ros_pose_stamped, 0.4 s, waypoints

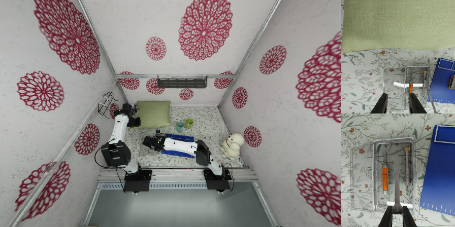R 204 175 118, 45 20 -87, 4 -98 -20, 14. L 335 330 207, 30 -15 -94, 7 -98 18, 30. Camera -127 64 887, 66 -1 -75, -1 -100 1
right_pose: {position: {x: 0.2042, y: 0.1753, z: 0.1184}, orientation: {x: -0.968, y: 0.003, z: -0.231, w: 0.102}}
right_gripper: {position: 0.0142}
left_pose: {position: {x: 0.3353, y: 0.3303, z: 0.2075}, orientation: {x: 0.984, y: 0.049, z: 0.150, w: 0.085}}
left_gripper: {position: 0.0299}

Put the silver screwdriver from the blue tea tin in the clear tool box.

right_pose: {position: {x: 0.1958, y: 0.1813, z: 0.0758}, orientation: {x: -0.966, y: 0.004, z: -0.233, w: 0.112}}
right_gripper: {position: 0.0107}
left_pose: {position: {x: 0.3354, y: 0.3301, z: 0.2077}, orientation: {x: 0.984, y: 0.049, z: 0.150, w: 0.085}}
left_gripper: {position: 0.0308}
